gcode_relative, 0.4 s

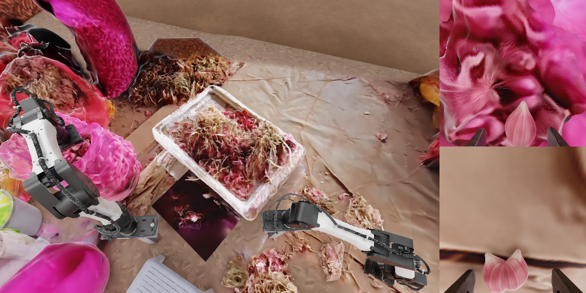R -194 -757 23, -2 -5 -100, -49 -87 6, 67. L 269 506 536, 26 22 -94, 56 -83 -4, 53. Camera -174 -36 1244, 50 -1 -86, -4 -100 -1

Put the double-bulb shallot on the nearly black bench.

T1 G91 G1 X0.3 Y-0.1 Z0.0 A0.0 B0.3 C0.0 S53.6
T2 G91 G1 X0.0 Y0.0 Z0.0 A0.0 B0.0 C0.0 S54.1
